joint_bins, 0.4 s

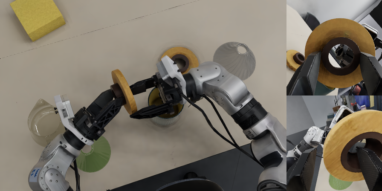R joints -56 -35 27 16 60 26 65, 288 30 185, -10 99 5, 94 11 -33, 51. L joints -31 12 27 -9 -57 70 -40, 317 59 176, 51 -83 21, -63 -19 76, 48. Camera 102 50 925, 26 -6 -96, -23 -97 0

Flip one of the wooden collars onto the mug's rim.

127 131 129 126 128 129 124 156 128 128 128 128 128 128 128 13
